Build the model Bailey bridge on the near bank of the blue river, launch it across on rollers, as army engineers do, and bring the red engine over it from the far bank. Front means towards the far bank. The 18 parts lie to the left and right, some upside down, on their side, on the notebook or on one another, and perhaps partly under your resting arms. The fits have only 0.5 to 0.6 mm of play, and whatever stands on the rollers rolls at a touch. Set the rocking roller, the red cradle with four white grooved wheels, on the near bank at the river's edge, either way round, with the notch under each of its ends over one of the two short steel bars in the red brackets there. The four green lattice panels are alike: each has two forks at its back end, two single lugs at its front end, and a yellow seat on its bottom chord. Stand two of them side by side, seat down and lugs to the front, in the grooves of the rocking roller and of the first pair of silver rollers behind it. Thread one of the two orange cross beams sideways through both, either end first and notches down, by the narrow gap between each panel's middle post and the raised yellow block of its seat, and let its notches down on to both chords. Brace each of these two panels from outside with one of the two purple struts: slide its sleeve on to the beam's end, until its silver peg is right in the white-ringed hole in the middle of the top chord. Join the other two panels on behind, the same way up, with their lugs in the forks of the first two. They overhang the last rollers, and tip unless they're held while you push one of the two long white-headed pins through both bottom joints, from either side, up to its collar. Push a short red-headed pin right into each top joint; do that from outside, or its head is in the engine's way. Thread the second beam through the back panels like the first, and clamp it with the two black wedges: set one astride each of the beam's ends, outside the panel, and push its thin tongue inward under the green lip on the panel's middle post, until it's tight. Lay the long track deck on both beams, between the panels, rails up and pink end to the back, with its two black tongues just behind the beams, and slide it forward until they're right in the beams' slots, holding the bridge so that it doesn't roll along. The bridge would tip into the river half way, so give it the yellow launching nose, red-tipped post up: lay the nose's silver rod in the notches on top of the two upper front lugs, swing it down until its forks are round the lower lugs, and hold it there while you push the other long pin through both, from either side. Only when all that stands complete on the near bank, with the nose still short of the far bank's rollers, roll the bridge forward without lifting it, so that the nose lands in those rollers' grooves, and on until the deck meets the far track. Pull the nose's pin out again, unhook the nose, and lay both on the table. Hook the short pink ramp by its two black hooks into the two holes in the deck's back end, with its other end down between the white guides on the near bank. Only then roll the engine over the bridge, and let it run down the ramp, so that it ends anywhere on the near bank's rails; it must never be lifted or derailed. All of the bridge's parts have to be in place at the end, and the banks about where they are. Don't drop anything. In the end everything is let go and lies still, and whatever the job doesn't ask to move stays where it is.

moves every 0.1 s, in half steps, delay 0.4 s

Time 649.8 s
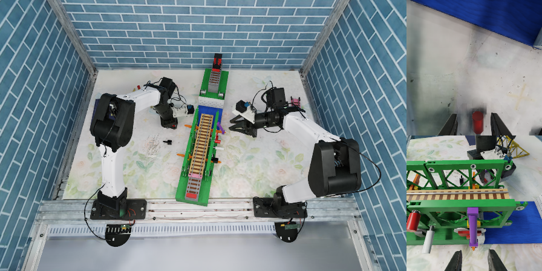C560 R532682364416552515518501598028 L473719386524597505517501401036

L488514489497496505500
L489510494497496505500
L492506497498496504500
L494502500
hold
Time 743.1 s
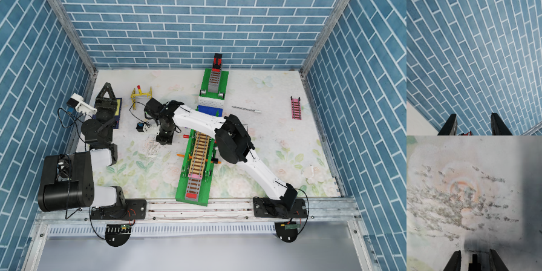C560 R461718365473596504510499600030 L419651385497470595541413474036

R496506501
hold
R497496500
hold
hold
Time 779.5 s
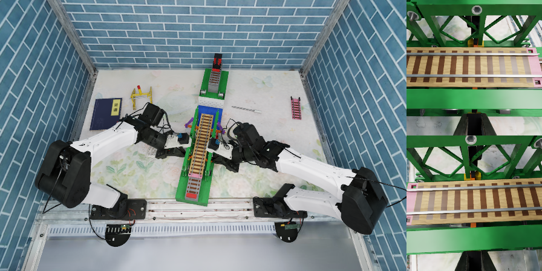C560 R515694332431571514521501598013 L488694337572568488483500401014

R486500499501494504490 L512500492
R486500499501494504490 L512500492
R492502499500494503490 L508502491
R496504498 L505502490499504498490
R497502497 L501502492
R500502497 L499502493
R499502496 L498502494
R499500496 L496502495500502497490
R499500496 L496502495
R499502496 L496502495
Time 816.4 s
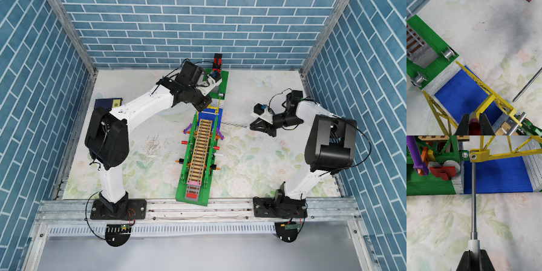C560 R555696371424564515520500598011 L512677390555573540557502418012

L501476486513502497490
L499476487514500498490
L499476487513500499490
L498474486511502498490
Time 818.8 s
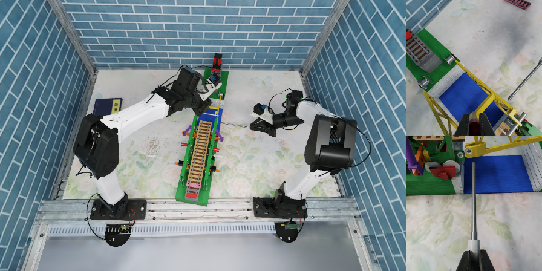C560 R555696371424564515520500598011 L512673386557567548557511418012

L499504498
L500498500
L501492504502500499490
L500492503
L501490502504500499490
L500488500507500499490
L500488497509500498490
L500488494509500498490
L501486492509500498490
L500482494510500496490
L500484494510500496490
L500484494510500496490
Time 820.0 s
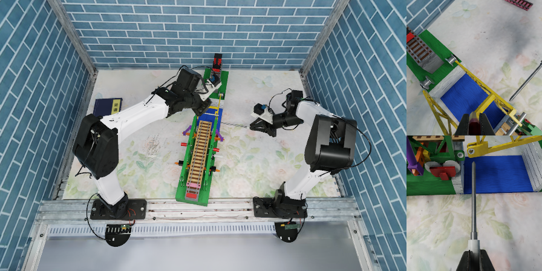C560 R555696371424564515520500598011 L512674386557566550557512419012

L500484494510500496490
L500484494511500498490
L500482494511500498490
L502484496510500496490
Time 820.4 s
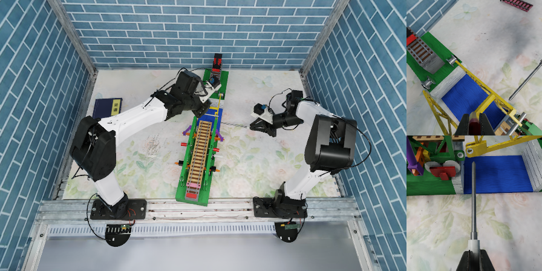C560 R555696371424564515520500598011 L512673385557564552557515419012

L502488496509500498490
L500492497506500498490
L502494499
L502496499
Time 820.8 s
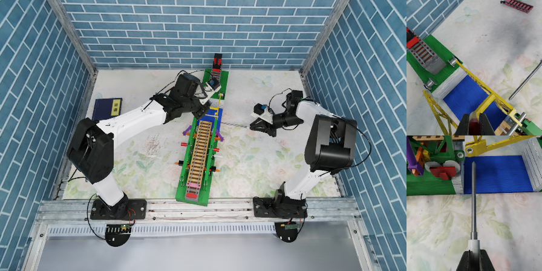C560 R555696371424564515520500598011 L512673384557562554557517420012

L500496497
L500496497
L500492497
L502488499
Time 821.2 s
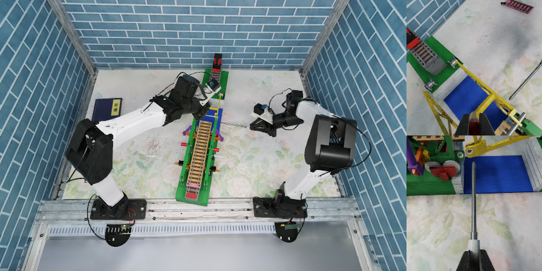C560 R555696371424564515520500598011 L512673384557561555557519420012

L502488499
L502490499
L502494499
hold
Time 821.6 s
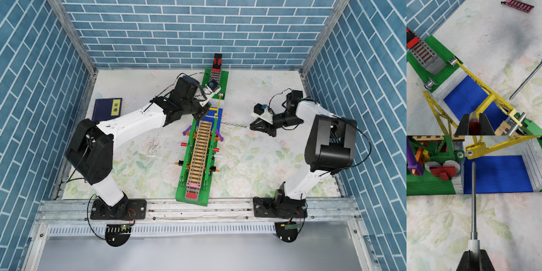C560 R555696371424564515520500598011 L511674383557560555557519420012

hold
hold
hold
hold
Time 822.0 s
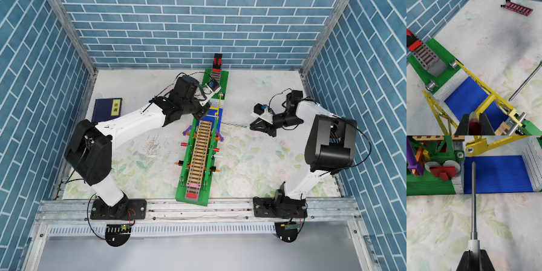C560 R555696371424564515520500598011 L512672383558559556557519420012

L500504500
L500506500
L500508500498500501490
L501508502
L501508502
L501510502497500503490
L501512502
L501514502
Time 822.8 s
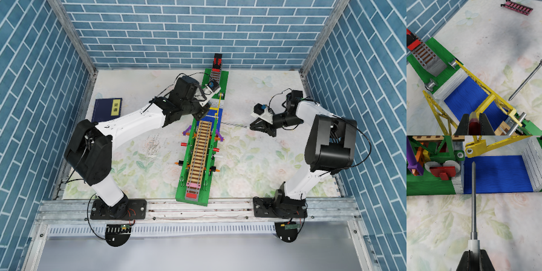C560 R555696371424564515520500598011 L512673383558559556557519420012

L503514503
L503514503
L503514503
L503514503
L501514502
L501514502
L501514502
L501512502
L501508502
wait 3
L500498503
L500496506
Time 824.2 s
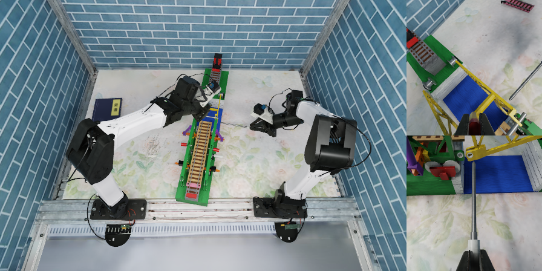C560 R555696371424564515520500598011 L512675383557561555557519420012

L499496508
L501496513
L499496514
L499496517
L498496515502500499490
L496496517
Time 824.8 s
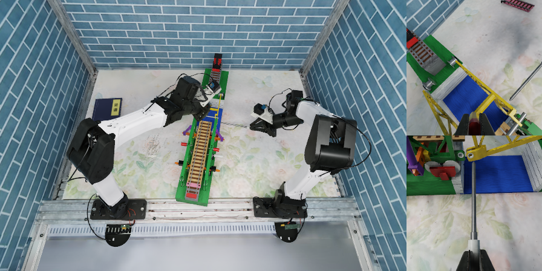C560 R555696371424564515520500598011 L512675384557561555557519420012

L495496518
L496498520
L495500518
L495502515499498498490
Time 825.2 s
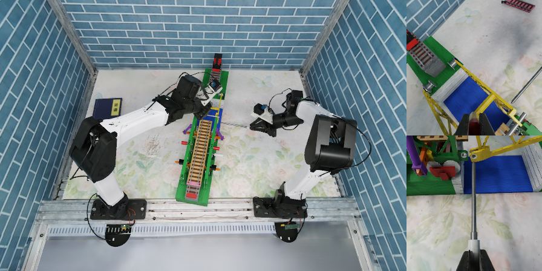C560 R555696371424564515520500598011 L513674385557561555557520420012

L495504512496500498490
L495504512
L494504511494498500490
L492504507493498501490
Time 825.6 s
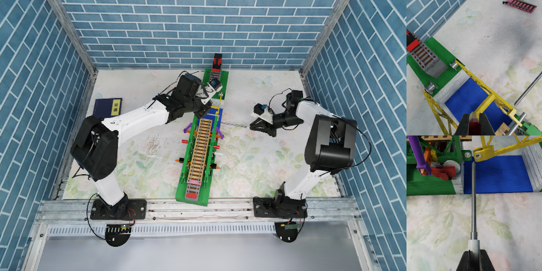C560 R555696371424564515520500598011 L513675386557561555557519420012

L492502507493498501490
L494500508
L492500507
L492500507
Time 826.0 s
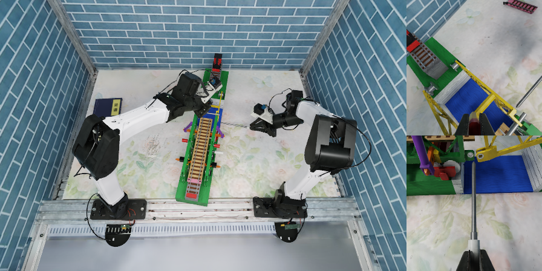C560 R555696371424564515520500598011 L513675388557561555557519420012

L492500507
L492500507
L492500507
L494500505
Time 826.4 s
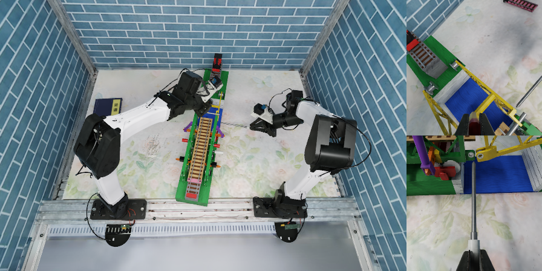C560 R555696371424564515520500598011 L513675388557562554557518420012

hold
hold
hold
hold
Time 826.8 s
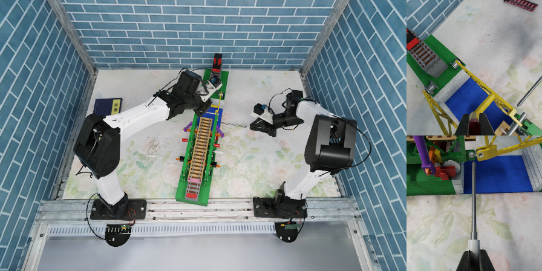C560 R555696371424564515520500598011 L512675388557563553557517420012

hold
hold
hold
hold
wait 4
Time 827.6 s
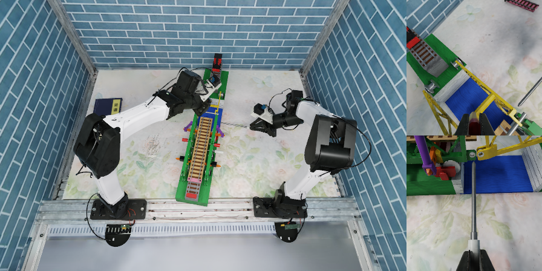C560 R555696371424564515520500598011 L512675389557563553557517420012

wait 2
L502500499499502498490
L500502497
L499502498497502500490
L502502499496500501490
hold
L502502499494500500490
hold
L502502499494500500490
hold
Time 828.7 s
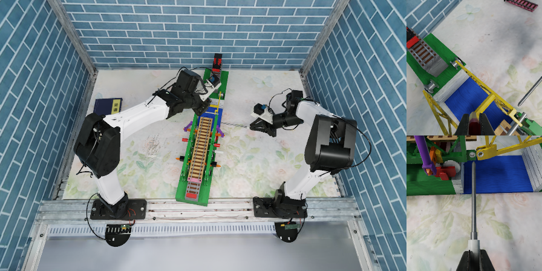C560 R555696371424564515520500598011 L512675389557563552557516419012

L501500502
hold
hold
hold
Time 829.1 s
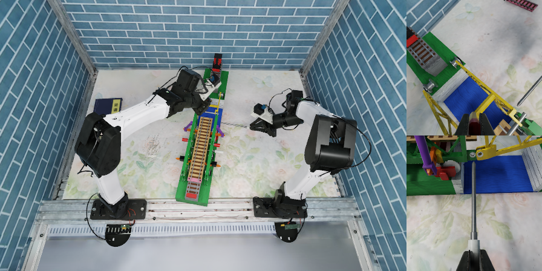C560 R555696371424564515520500598011 L512675389557564551557514419012

hold
L500502500
L499502498498500501490
L499504498496500501490
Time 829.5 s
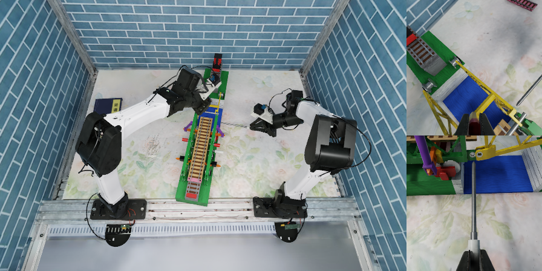C560 R555696371424564515520500598011 L512675389557565551557513419012

hold
L500504500496500501490
L499504498494500502490
L499504498494500502490
L499504498494500502490
L499504498494500502490
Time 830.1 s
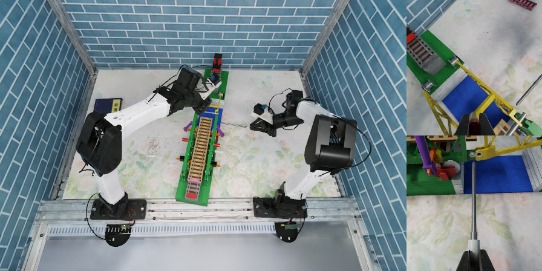C560 R555696371424564515520500598011 L512675389557566550557512419012

L500504500493500501490
L498504501
L498502501
hold
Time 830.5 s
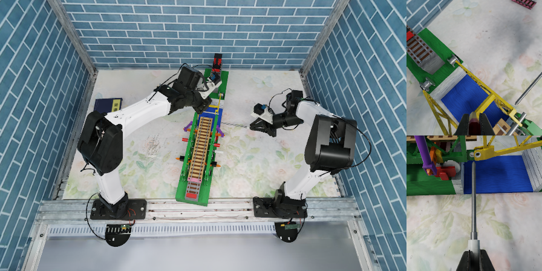C560 R555696371424564515520500598011 L512675389556567548557511419012

hold
hold
hold
hold
